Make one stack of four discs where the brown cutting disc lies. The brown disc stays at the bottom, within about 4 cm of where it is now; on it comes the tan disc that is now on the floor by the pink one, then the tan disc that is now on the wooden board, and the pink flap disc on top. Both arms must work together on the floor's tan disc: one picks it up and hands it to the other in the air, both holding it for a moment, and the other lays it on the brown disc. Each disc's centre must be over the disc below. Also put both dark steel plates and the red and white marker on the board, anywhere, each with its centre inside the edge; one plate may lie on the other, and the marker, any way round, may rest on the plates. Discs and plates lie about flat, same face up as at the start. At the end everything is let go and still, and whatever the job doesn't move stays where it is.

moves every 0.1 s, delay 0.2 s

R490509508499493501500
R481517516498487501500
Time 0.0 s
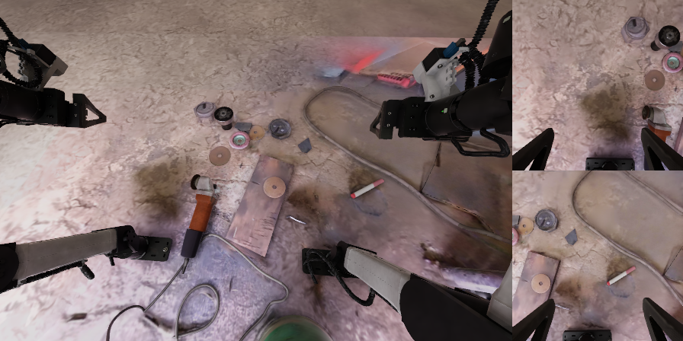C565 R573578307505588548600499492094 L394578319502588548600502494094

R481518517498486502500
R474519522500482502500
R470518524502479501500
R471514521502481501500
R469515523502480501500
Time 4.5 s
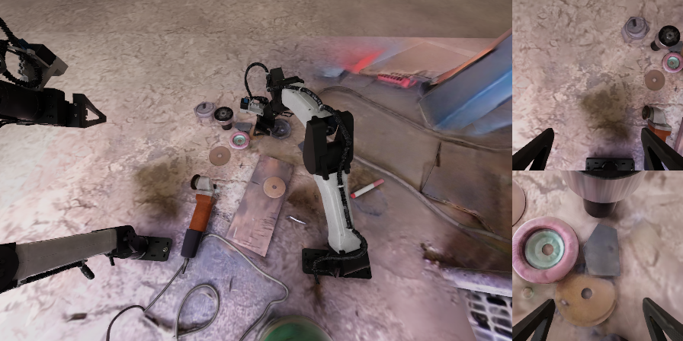C565 R495648368448585512514494599094 L394578319502588548600502494094

R488502494498496504500
R492501494498497503500
R495501494497498502500
R498500493496499502500
R498500493496499501500
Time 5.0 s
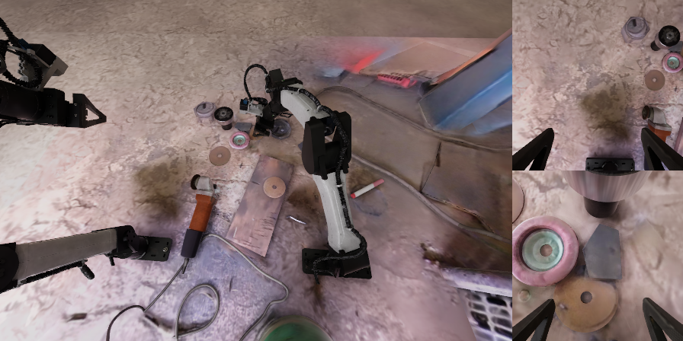C565 R494649368448584512513494599094 L394578319502588548600502494094

R498500493496499501500
R498500493496499502500
R498500494497499502500
R498500494497499502500
R498500493496499501500
R498500493496499501500
R498500493496499502500
R498500494497499502500
R497507487494499501500
R496514480490499501500
R496515480490499501500
R494513480490498501500
R493512479489498502500
R493511480490499502500
R493511481490499502500
R495503489495499502500
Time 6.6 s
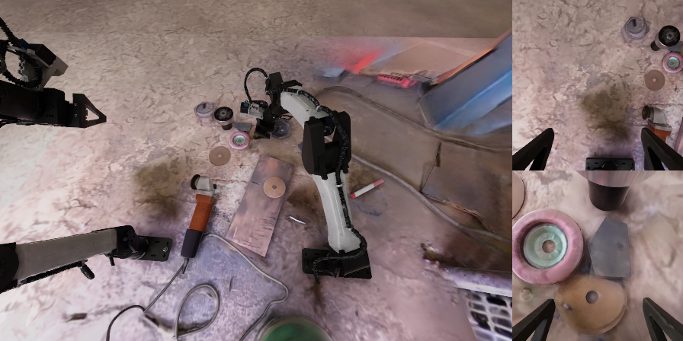C565 R495652366449585509513497599094 L394578319502588548600502494094

R497493499500499502500
R496494498
R497494497
R497495497
R497494497
R497494497
R497494497
R497494497
R497494497
R496497496498499503500
R495500495497499503500
R494501495497499503500
R495504495497499503500
R496507495496499502500
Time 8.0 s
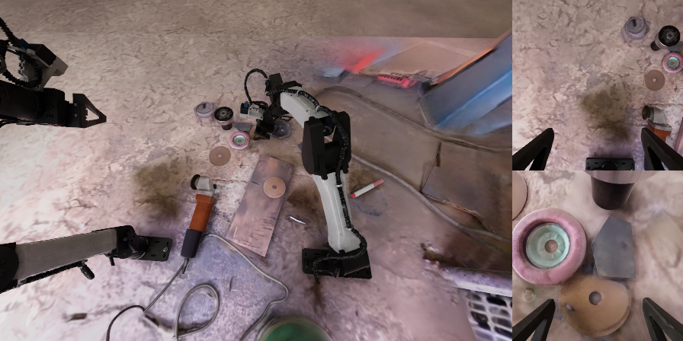C565 R495652365448585508513499599094 L394578319502588548600502494094

R497509495496499502500
R497512494496499501500
R498515494495499501500
R498517493495499501500
R498520493494499500500
R499521493494499500500
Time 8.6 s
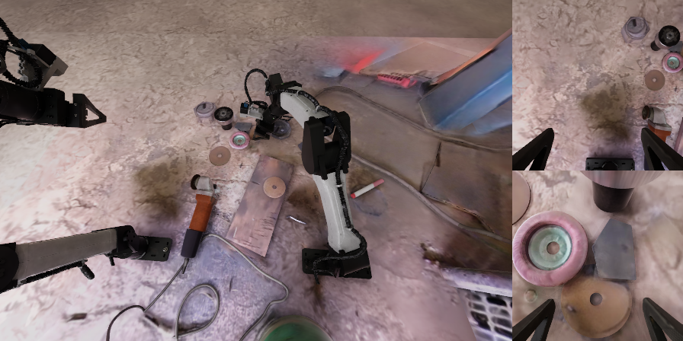C565 R494652365447585507513499599094 L394578319502588548600502494094

R499522493494499500500
R499521492494499500500
R499521491494499500500
R499523491493500500500
R500525490493500499500
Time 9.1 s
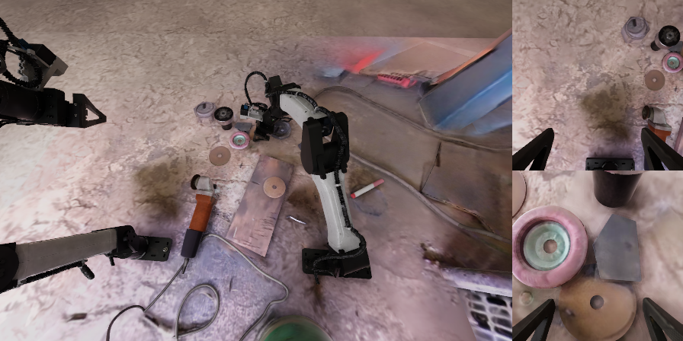C565 R494654365447585506513501599094 L394579319502588548600502494094

R501528489492500499500
R502530488492500498500
R500500500500500500500
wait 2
R500502499
R506514492495500497500 L508507504498499496500
R511527486492500494500 L517514508497498491500
R515538481489501492500 L522519511495496487500
R515538481489501492460 L532523515494494483500
R514537481489501492460 L538523517493491479500
R513537480488501492460 L531516514495492483500
R513537480488501492460 L532516513494490482500
R513537480488501492460 L534517514493489481500
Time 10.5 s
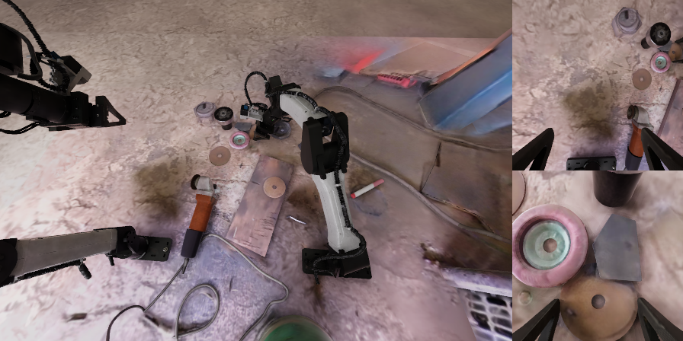C565 R494654365447585507512500599082 L403587321512591540599487499094

R513537480488501492490 L529515511494491485500
R510522484492500496490 L527514511493491486500
R508508489495500499490 L526512510493491487500
R505494493499500502490 L529514510492491486500
R503493493 L524513508493493488500
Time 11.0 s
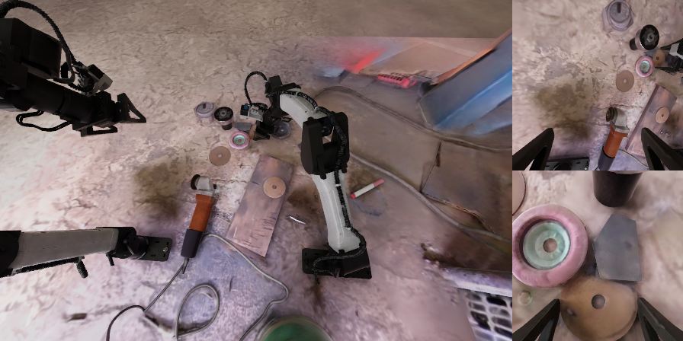C565 R494654365447585507512500599082 L412592324522592534595473512094

R504489484498499497490 L528516508490491487500
R504486478498498492490 L534519510488489485500
R507482472497499487490 L541524511485487483500
R509478472496501484490 L543526512483485483500
R509475470497501483490 L543520514483484483500
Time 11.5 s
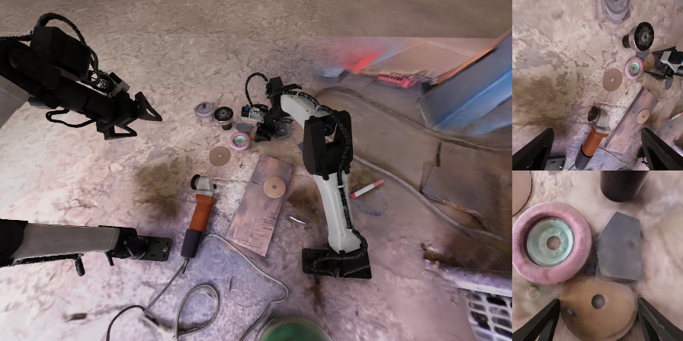C565 R496654362450586505512501599082 L421598327531592526589463525094

R510472471498501483490 L543514517484484483500
R507460473502502489490 L541513516484484485500
R503450477505504495490 L540510516484484486500
R501454482506504498490 L532506512488487488500
R493456482509506503490 L530506510488488490500
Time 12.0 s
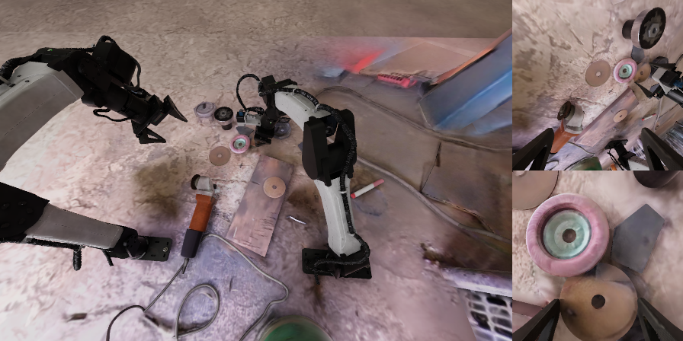C565 R497648353465594503512502599082 L435608331541590512576458549094

R485462479511508506490 L529507509487489491500
R481467476511509507490 L530508509487490491500
R471465482515511512490 L533512510484488491500
R466464487518513516490 L535513509482487491500
R473471495516511514490 L530509508485489492500
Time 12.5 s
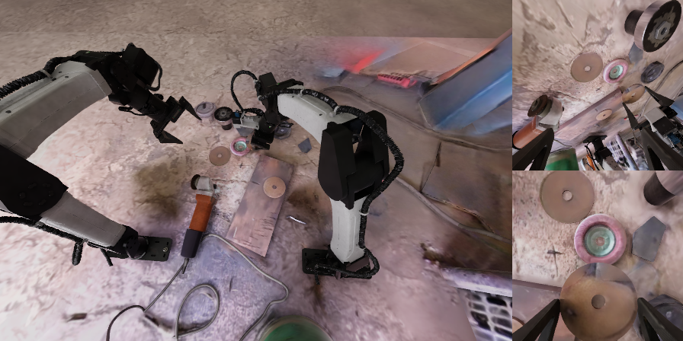C565 R495636340463592510518497598082 L445613335548588504565462566094

R470472498516512517490 L531511506483489493500
R467473501517513520490 L532511505481487493500
R474478501514511516490 L527508504484490494500
R471474503514510518490 L526511499482490496500
R470471508515510520490 L524509498481490496500
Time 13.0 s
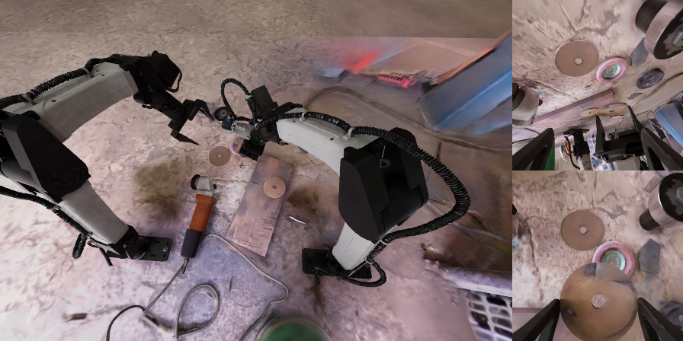C565 R485632331452584525529489595082 L454619338553585495553472580094

R478474507512509517490 L521507497483492497500
R480480509510507514490 L519503491488494498500
R482483514509506511490 L516497487492496499500
R485489512508506509490 L515494486495498499500
R487493510506505507490 L514493488498499499500
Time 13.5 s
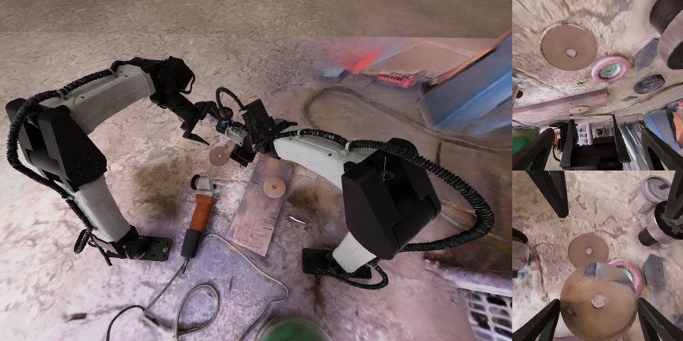C565 R478631330443575534538487592082 L461623340555583490544481588094

R490497508505504506490 L510492490
R493498508504503504490 L507491492
R495499507504503503490 L504490494
R496497507504503503490 L502490494
R497494508504502503490 L501491494499499499500
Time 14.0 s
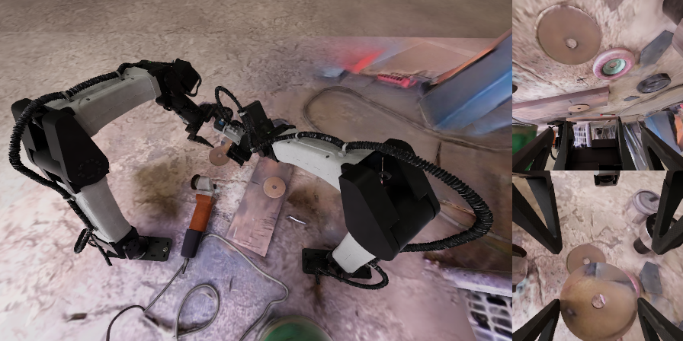C565 R475629331440571538541487590082 L464624338555583488543484589094

R498492508505502503490 L500492494
R498490508505502503490 L500493495
R498490508505502503490 L500493495
R498490508505502503490 L500493495
R498490508505502503490 L500492495
R498490508505502503490 L500492495
R499491508505502503490 L500492495
R500493506504502502490 L500492495
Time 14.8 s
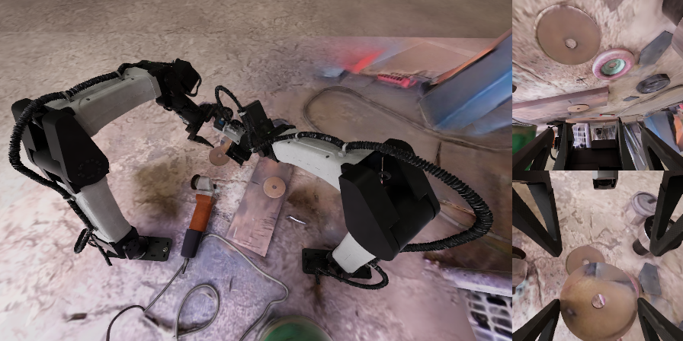C565 R474629332440570539542486590082 L464624338555583488543484589094

R501495503 L500492495
R501497502 L500493495
R501497501 L500495495
R501497501 L500498495
R501497501 L500500496497500500500
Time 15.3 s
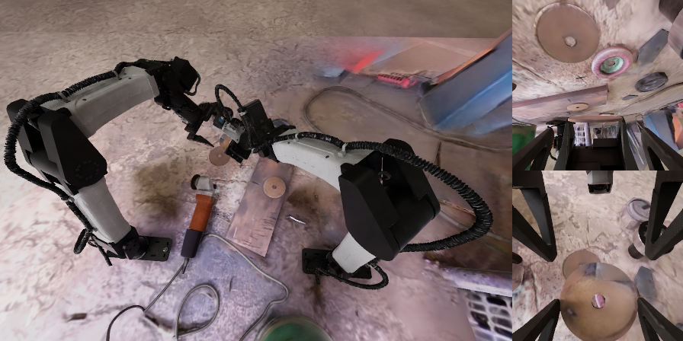C565 R474627333439567541543484589082 L464622338556582490543483589094

R501497501 L500500496497501500500
R501497501 L500500496
R501497501 L501500496
R501497501 L501500497
R501497501 L501500497
R501497500 L501500497
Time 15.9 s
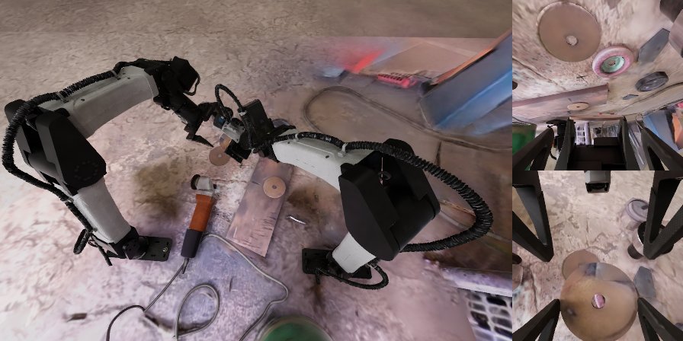C565 R474627334439567542543484589082 L464622337556582489542483589094

R501497500 L501500497
R501497500 L501500497
R500496500 L501500497
R500496500 L501500498
R500496500
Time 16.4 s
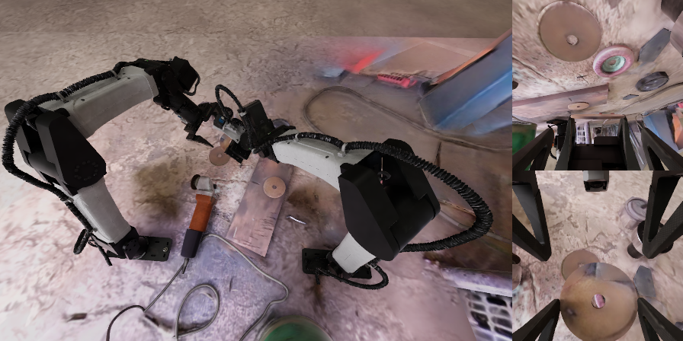C565 R474628334439567542544484589082 L464622337556582489542484589094

R500496500
R500496500
R500496500
R500497500 L501502501
L501503501
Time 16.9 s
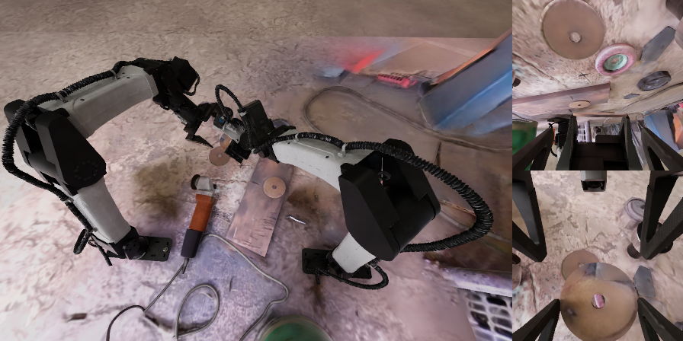C565 R474627334439567542544484589082 L464621336556582488542485589094

L500503500
L500503500
L500504500
L500504500
L509512499497501498500
L516518497496501497500
L517520497495501497500
L516525499497501499500
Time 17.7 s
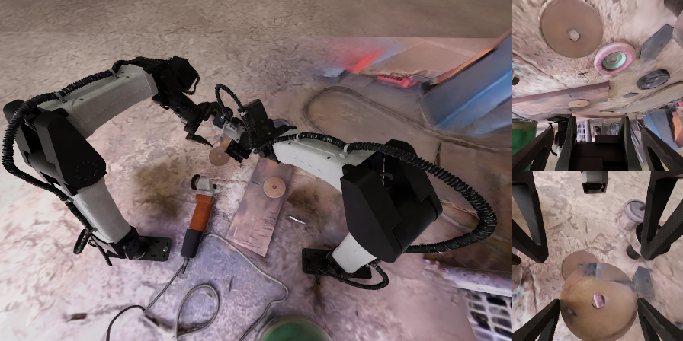C565 R474627334439567542544484588082 L465621336557581487543484589094

L512529500
L509530501499499502500
L508530501499499503500
L506526502499499503500
L504524503499498503500
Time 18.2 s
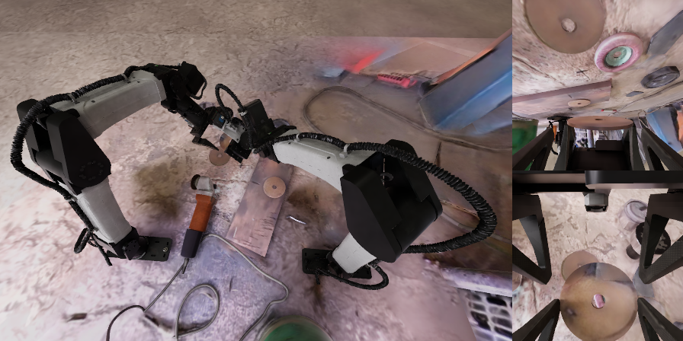C565 R474627334439567543544484588082 L469624335558580485544485588094

L502523503499498503500
L501522503499498504500
L501521502499499504500
L500521502499499504460
L499520502499499504460
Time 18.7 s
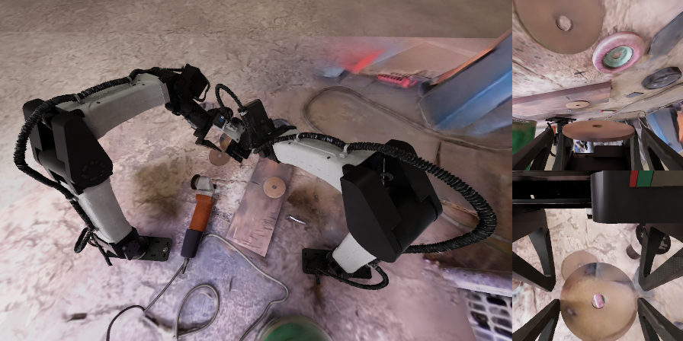C565 R474627334439567543544484588082 L471626335558580485544485589094

L499520502499499504460
L499520502499499504460
L499520502499499504460
L498514503500499502490
L497508503
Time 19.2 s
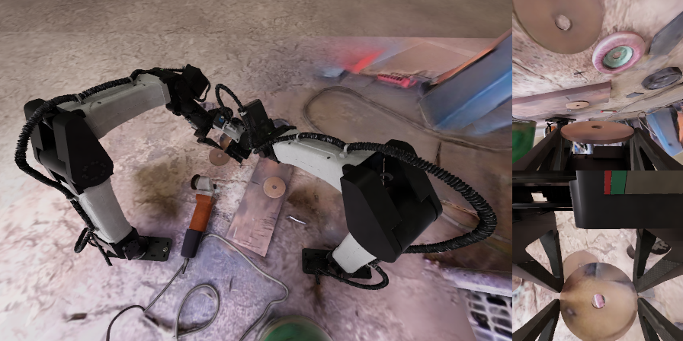C565 R474627333439567542544484589082 L471626335558580485544485589079

L496508502
L496508503
L497508503
L497508503
L497508503
L497508503
L497508503
L497508503
L497508503
L497508503
L497508503
L497508502
L498507501
L499507500
L499507500
L498507500
L498507501
L498507501
L499507500
L499507500
L498507500
L498507501
L498507500
L499507500
L499507500
R500499500500500500514 L498507500
R500499500500500500512 L498507501
R500500500500500500511 L498507500
L500504500
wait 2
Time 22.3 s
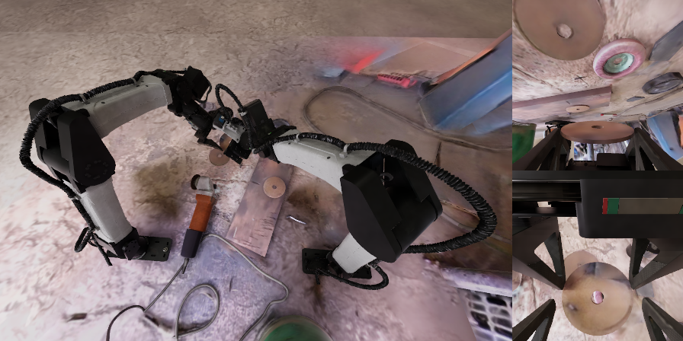C565 R474627334439567543544484588093 L470629336556581485544486589079

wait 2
L490508499498500503490
L480518499496500508490
L472521501497500514490
L467520503498501519490
L468520499498503521490
L472519497498505521490
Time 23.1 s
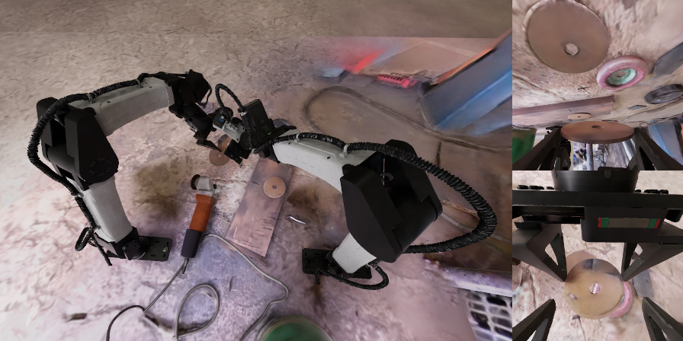C565 R474627334439567543544483588093 L467634336550585484544490589079

L477525494498505517490
L483530493498505513490
L488524493499504509490
L492518494499503505490
L496511498501503503490
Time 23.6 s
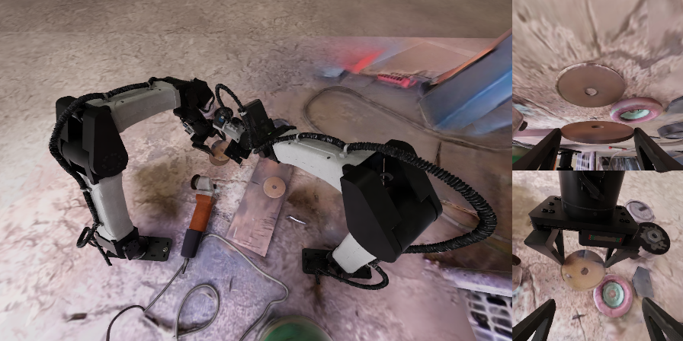C565 R474627334439567543544483588093 L459644336533593482547501588079

L498508499501503502490
L494512501501502501490
L490518502500501501490
L490520502
L490524501
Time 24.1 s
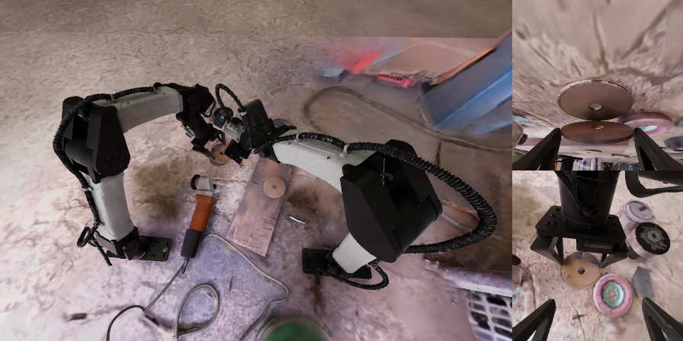C565 R474627334439567543544483588093 L458648336531593482548502588078

R512493493498499499500 L490526501500501504490
R523486486496499499500 L490528500500501505490
R522486483495499499500 L489528501500502506490
R531488493493505497500 L489527501501502507514
R535496503490510494500 L489526501501502508513
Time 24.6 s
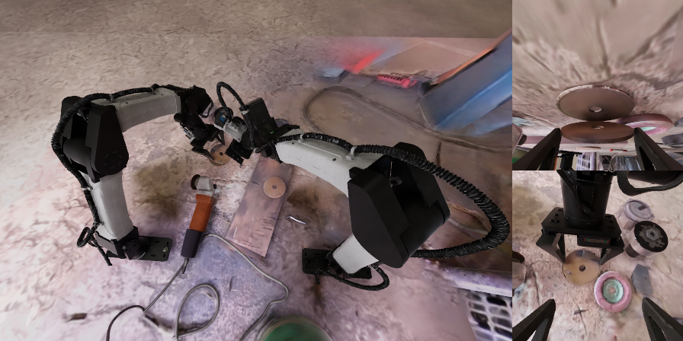C565 R477624332439567543545484588093 L457649336536591480547501588078

R533504506489511493500 L489526501501502508512
R536507509488513491496 L494500502502502504500
R538512510487515490500 L498480505505502501500
R533513507488512491500 L498478506505501501500
R536520508486514490495 L505467500504502502500
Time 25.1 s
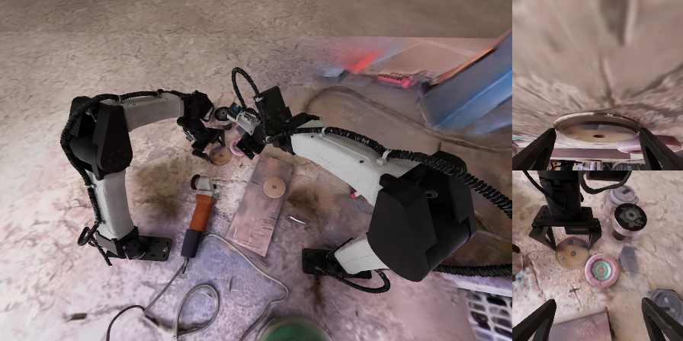C565 R488620334447573543553489584091 L456654337532593481547502588090

R539527507484515489495 L513456495504503503500
R534528506485513490500 L514455492504503503500
R534529505485513490495 L522456483503504504500
R533526503485512491500 L525459477503504506500
R534523505486512491500 L529461475503505507500
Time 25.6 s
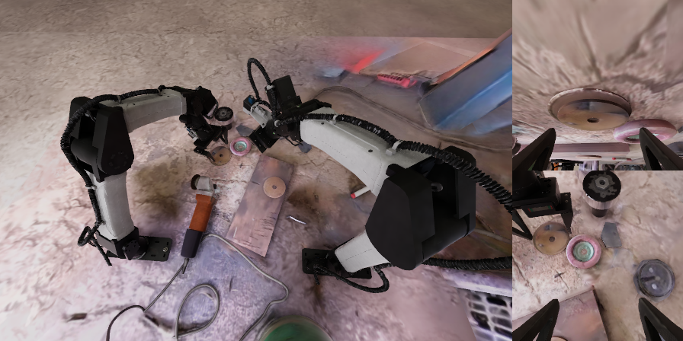C565 R500623338460582542566494575084 L460650336530594482550501587090

R537523505485513491500 L532468472503505509500
R538525504485513491500 L531474472503505509500
R537526502484513491500 L528480472502504510500
R537527501484513491494 L527482473503504510500
R536526501484513491494 L527483474504503510500
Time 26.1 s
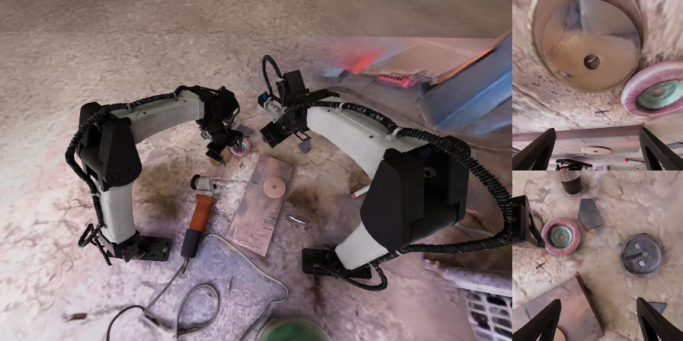C565 R512626341471589536576498565081 L474644327521596482558503581090

R537526501484513491500 L526486474504503510500
R537527500483513491500 L526491474504503510500
R538528499483513491500 L526494474504502510500
R538528498483513491500 L526495474504502510500
R538530496482513491500 L526496474505502510500
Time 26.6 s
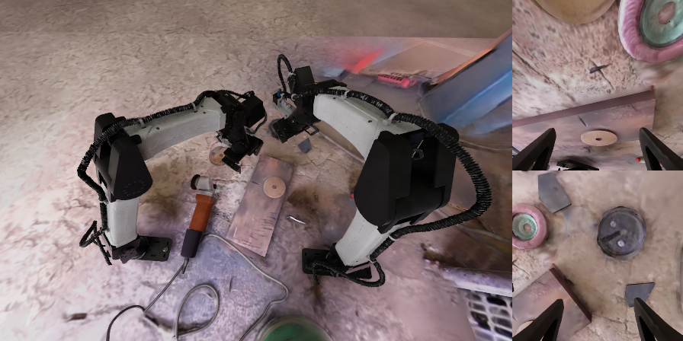C565 R524631345482594529585500553076 L489640317514598488564500577090

R538530496482513491500 L526496474506501509500
R538531495482512491500 L524498475506501509500
R538533494482512492500 L524501476506500509500
R535534493482511492500 L521503480506500508500
R532533492483510493500 L516504482506499508500
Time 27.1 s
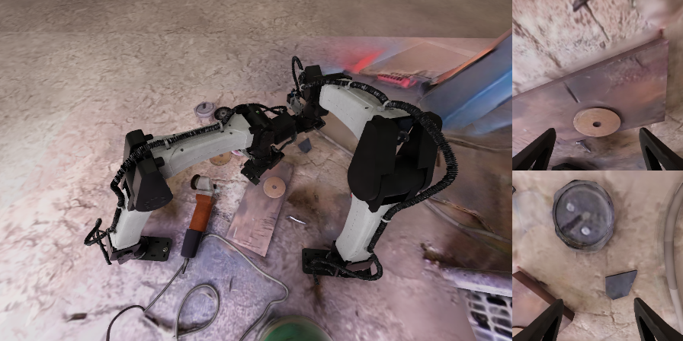C565 R536636348492598519592500539076 L505639306509599494568498573090

R522526489486507494500 L504502489504499507500
R516524489488505495500 L499505494504498506500
R513523492491503496500 L497507497503498505500
R512524495492503496500 L498511497503499505500
R512525495492503496500 L500513496503500505500
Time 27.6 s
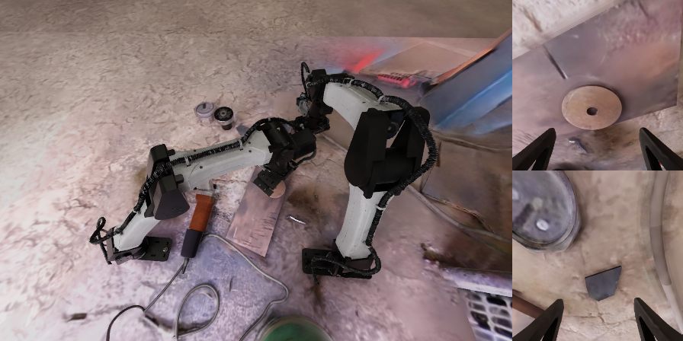C565 R544642350498599512595499530076 L513642301506600499569496572090

R511524497493503497500 L501514496503500504500
R510521498494502497500 L501511497503500503500
R509518497494502497500 L500507499502500502500
R508516496495502497500 L498505500502500502500
R505514494494500498500 L497502501
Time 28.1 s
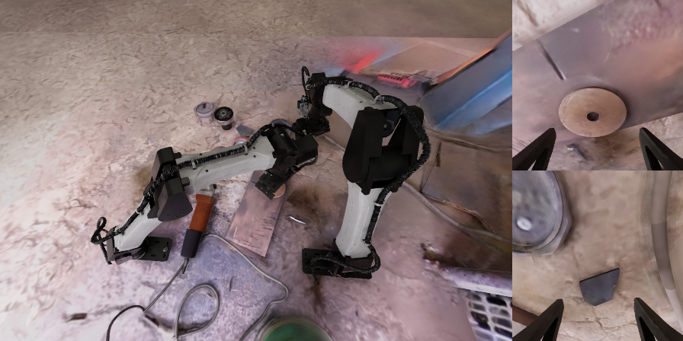C565 R546646350499600509596499528076 L514645299504600500569497573090

R503513491494499498500 L496499501
R501511489494498499500 L496495502501500501500
R501511490494498499500 L496495502
R501511489494498499500 L496495502
R502511490494499499500 L496495501
R502511490494499499500 L496495501
R502511490494499499500 L497495501
R502511490494498499500 L497495501
R502511490494498499500 L497495501
R501511491495499499500 L497495501
R501511491495499499500 L497495501
R502511491495499499500 L497495501
R502511491495499499500 L497495501
R502511491495499499500 L497495501
R501511491495499499500 L497495501
R501511491495499499500 L497495501
R501511491495499499500 L497495501
R502511491495499499500 L497495501
R502511491495499499500 L497495501
R501509492495499499500 L497495500
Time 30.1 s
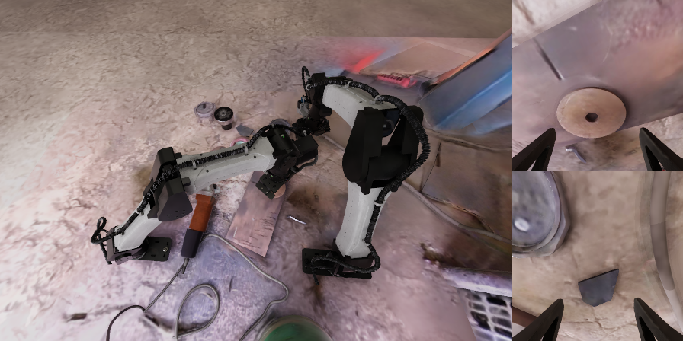C565 R546646350499600509596499528076 L514646299504600500569497573090

R501509493496499499500 L498495500
R501509493496499499500 L499496500
R502509493496499499500 L500496500
R501508494496499499500 L500495500
R501508494496499499500 L500495501
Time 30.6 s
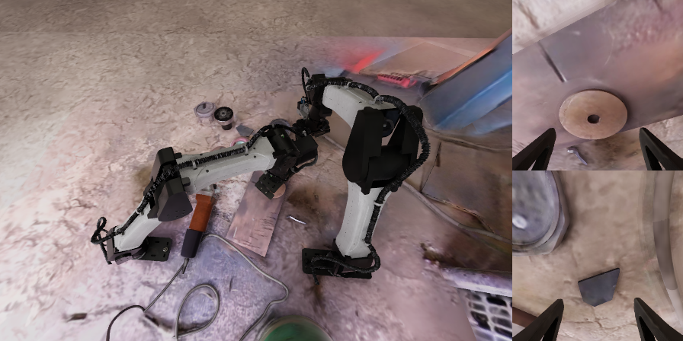C565 R546646349499600508596499528076 L513646300503600501569497573090

R501508494496499499500 L500496501
R501508494496499499500 L500495501
R501508494496499499500 L500496500
R501507494496499499500 L500496500
R502506495496499499500 L500496500
R502503496 L500496500
R501500497 L500496500
R501499499 L500496500
R501498499 L500496500
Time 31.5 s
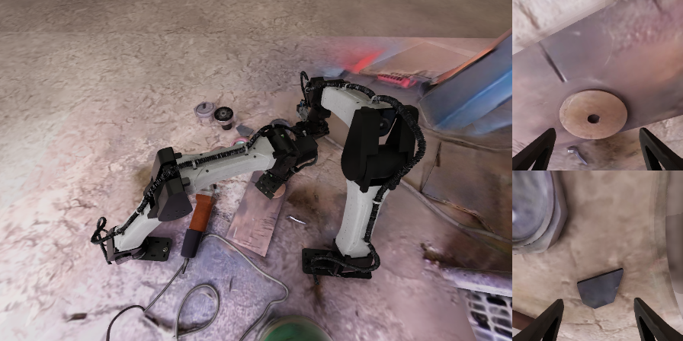C565 R546649348499600505596499529076 L513646300503600501569497573090

R501498499 L500496500
L500499500500500500500
R501498499 L499502500499500501500
R501498499 L499503500
L499506499
R501498501 L499510499499500502500
R500498502 L498511499
R500498502 L498514498498500503500
R500498503 L497517498498500504500
